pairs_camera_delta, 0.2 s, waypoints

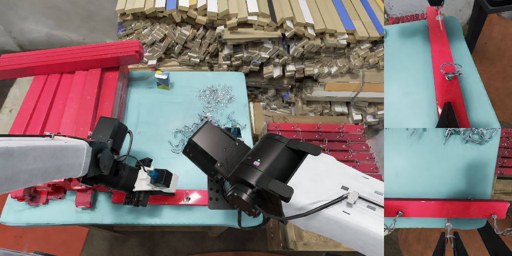R 80 135 478, 1 34 94, 100 0 -1, 12. L -53 151 533, 79 41 46, -20 87 -44, 0. Camera 569, 0 -48 -88

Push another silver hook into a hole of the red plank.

R: position x=+2 y=+0 z=+0 rotation rx=+0.4 ry=-0.2 rz=+1.2 grip=-12 | L: position x=-2 y=+3 z=+2 rotation rx=-0.6 ry=-1.3 rz=+0.7
